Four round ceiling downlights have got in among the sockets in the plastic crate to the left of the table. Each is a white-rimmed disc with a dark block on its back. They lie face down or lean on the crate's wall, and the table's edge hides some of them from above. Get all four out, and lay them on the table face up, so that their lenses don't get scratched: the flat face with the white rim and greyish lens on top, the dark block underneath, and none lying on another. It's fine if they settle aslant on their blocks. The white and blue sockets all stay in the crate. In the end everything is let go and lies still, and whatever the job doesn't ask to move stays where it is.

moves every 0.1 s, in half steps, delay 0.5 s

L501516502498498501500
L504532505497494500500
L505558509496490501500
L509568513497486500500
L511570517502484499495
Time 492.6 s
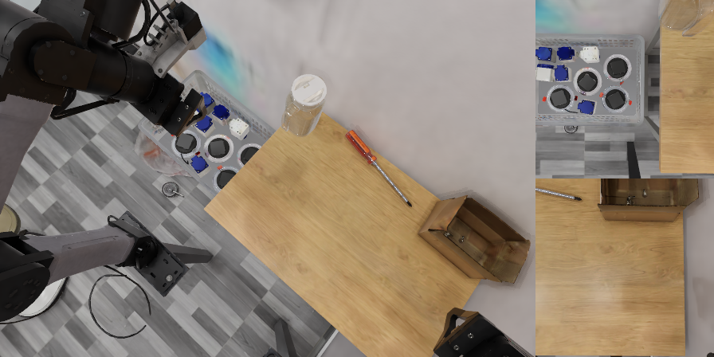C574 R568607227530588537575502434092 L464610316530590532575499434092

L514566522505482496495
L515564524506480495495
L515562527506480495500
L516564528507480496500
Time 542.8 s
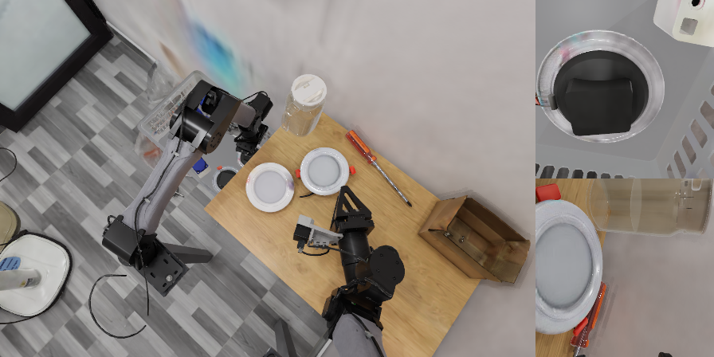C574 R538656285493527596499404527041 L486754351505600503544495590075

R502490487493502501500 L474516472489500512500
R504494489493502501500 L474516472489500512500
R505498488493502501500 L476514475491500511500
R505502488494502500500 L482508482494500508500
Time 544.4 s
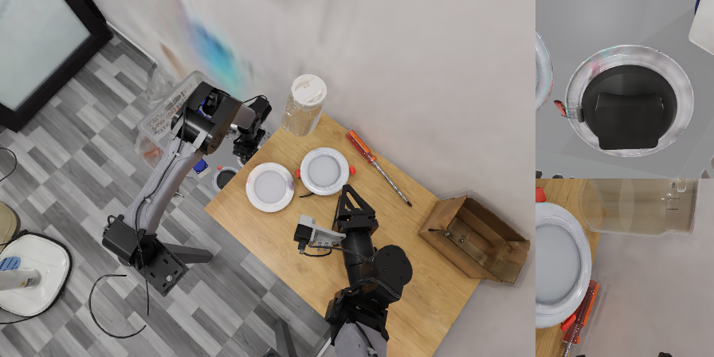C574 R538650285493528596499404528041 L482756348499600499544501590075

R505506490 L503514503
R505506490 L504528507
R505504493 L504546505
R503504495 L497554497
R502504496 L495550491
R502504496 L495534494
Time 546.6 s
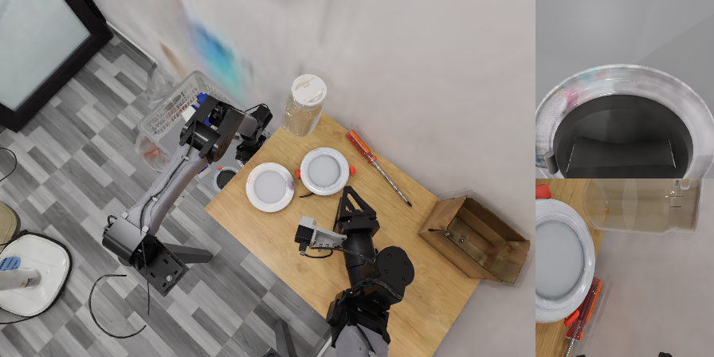C574 R538650284493529595499404529041 L483770349499600499544501590075

R500504497 L497506497
R502504499 L496506495
R500504497 L496506495
R502504499 L496506495
R502504499 L496506495
R502504499 L496506495
R500504497 L496506495
R500504497 L497506497
R502504499 L497504497
R500504497
R500504497
R500504497
R500504497
R500504497
R500504497
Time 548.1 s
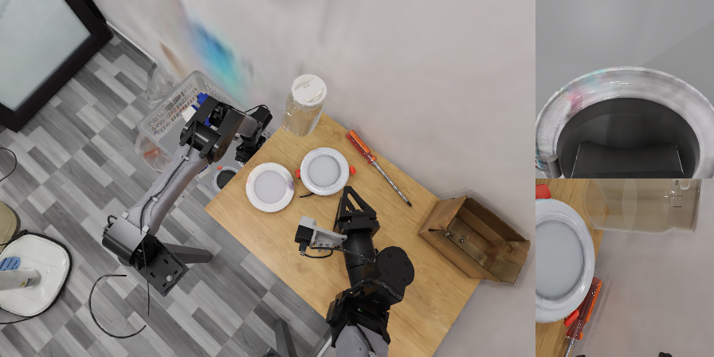C574 R538650284493529595499404529041 L483770348498600499544502590075

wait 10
L501500504
L501500504
L501498504
L501498504
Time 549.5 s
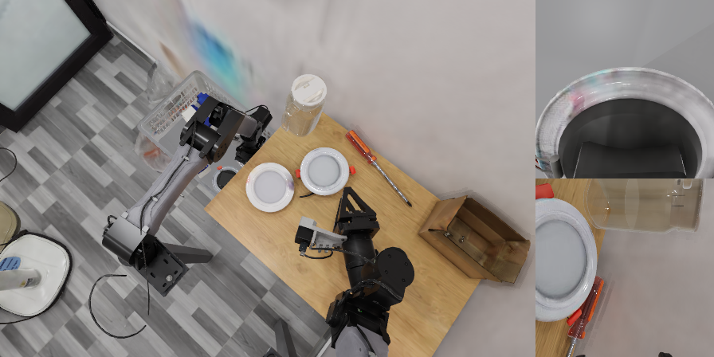C574 R538651284493529595499404529041 L483770348498600498544502590075

L501498504
L501498504
L503498503
L503498503
L501498504
L501498504
L501498504
L501504504502500499493
L501508504502500499493
L503508503500500500460
L501508502500500500460
L501508502500500500460
L500508503500500500460
L501508502499500498460
L504494505
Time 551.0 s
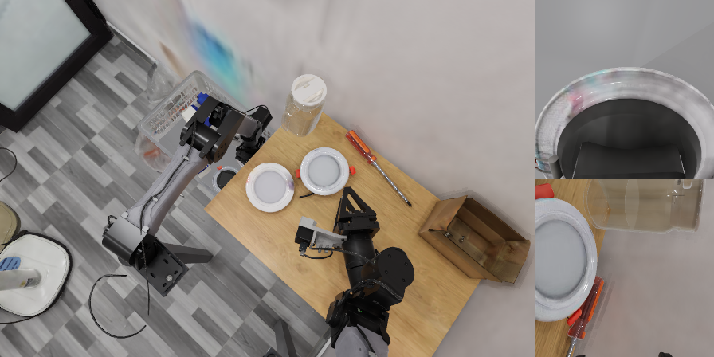C574 R538651284493529595499404529041 L483771348498600499544502590061

L505482506
L509458508
L512434511
L512406511
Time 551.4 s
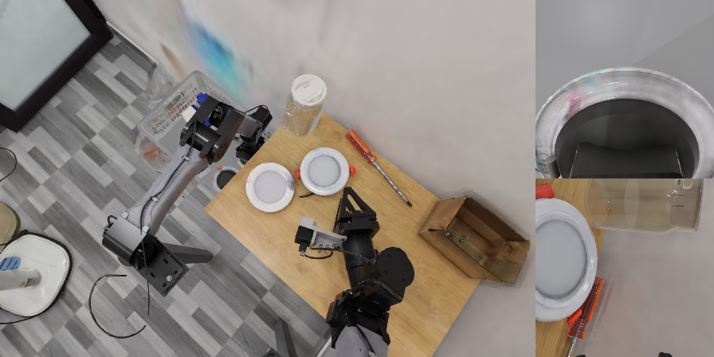C574 R538651284493529595499404529041 L483771348498600499544502590052

L519380523503500495490
R496500501499500508500 L523362530509502489490
R490498501499500514500 L520360530513504484490
R483496499498502525500 L515370524516508479490
R477494498497504534500 L516380518519510473490
R472494498497504542507 L517382520521512469490
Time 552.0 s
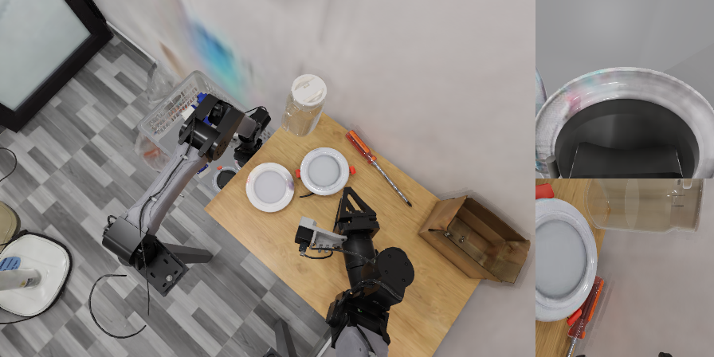C574 R538651284493529595499404529041 L481767345496600496544506590052

R467496499498504547506 L518380524521512466490
R463496500496504551506 L523376533524514464490
R462496498496504551500 L524376535526514462490
R463490500497504552500 L526376530526514462490
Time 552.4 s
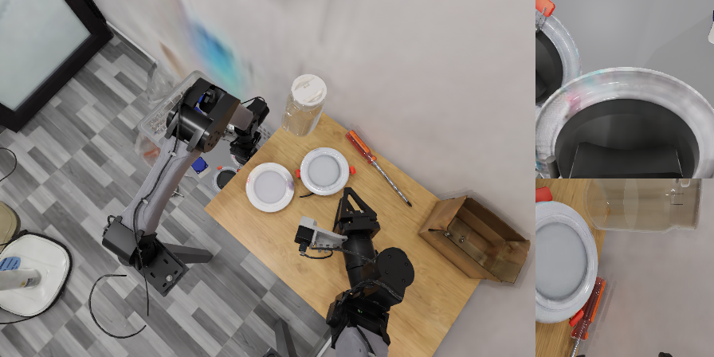C574 R538650283493529595506405530041 L479749343499600499545502589052

R463490500497504552500 L523378527526516462490
R463492500496504551500 L522378523526516462490
R463492500496502551500 L521376522526516462490
R463492500496502551505 L521374522526516462490
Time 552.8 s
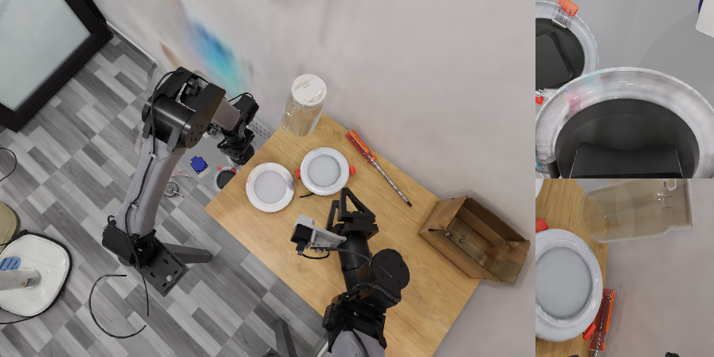C574 R535650283491529595523408531049 L476737340506600503548494588052

R465492499496502551505 L520374520526518462490
R460490500496502551500 L520374517527518461490
R460486500496502551500 L519374513526518462490
R460484500496502551500 L521374509526520462490
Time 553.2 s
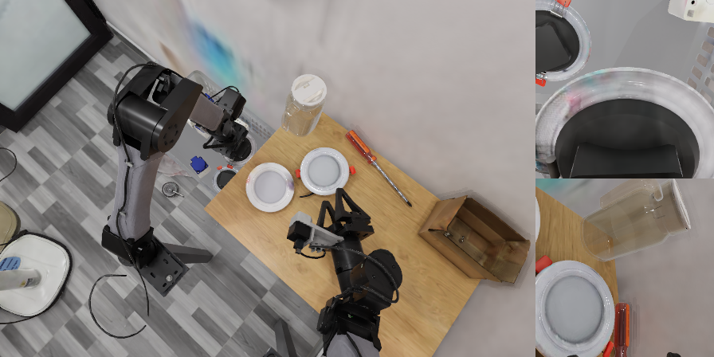C574 R530649282487529595544416531049 L474723339518598510550483585052

R463486500496502551500 L522374507527520461490
R463490500494502552500 L520374502526520462490
R463490500494502552500 L519376494526522462490
R463486500496502551500 L519376489525522465490
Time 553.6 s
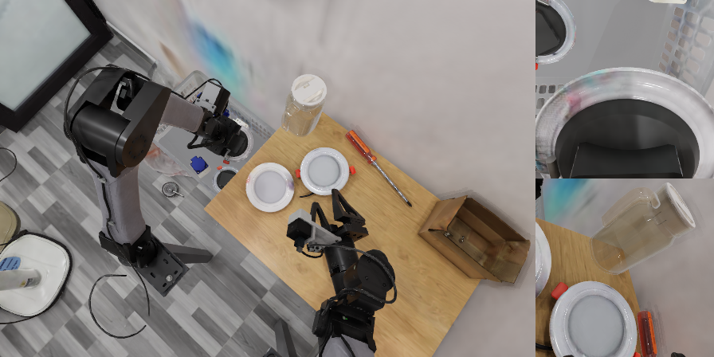C574 R526649282484528595562428532054 L472708337529594516551471581052

R463482500497502549500 L520376480524522464490
R463478500496502548500 L523380475523522465490
R464476501496502548500 L524384472523522465490
R466476503496502548500 L527388469524524466490
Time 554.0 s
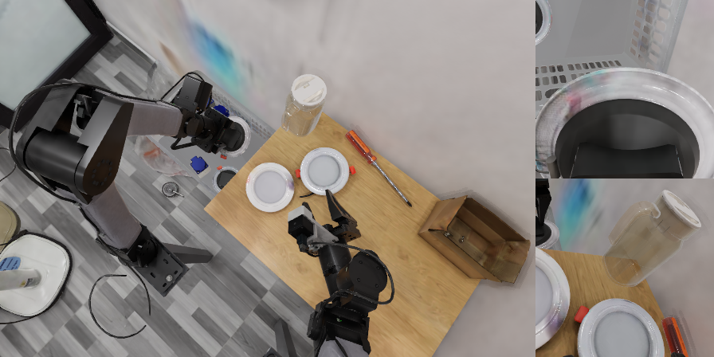C574 R522648281480528594577445532054 L471694336542588522550457575052

R467482502495502549500 L528388468524524466490
R466484500495502549500 L531388466525524465490
R463482500495502549500 L533388461527522464490
R464476501496502548500 L538392455528524465490
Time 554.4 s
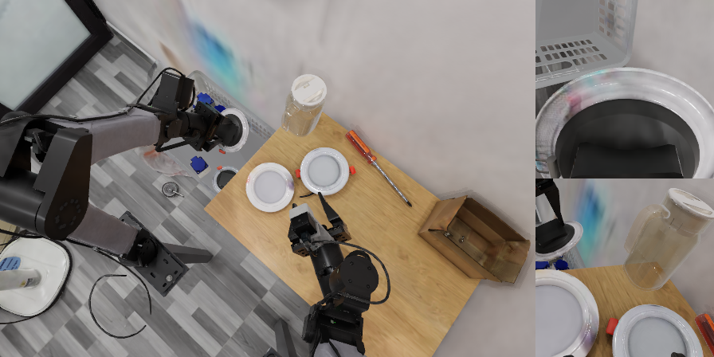C574 R518648280476527593588465533054 L471679333553580528548444568052

R466472503498502547500 L542394451528524465490
R469472503498502547500 L549398450528524465490
R469472503498502547500 L555400445528524465490
R470472507498502544500 L560402444530524467490
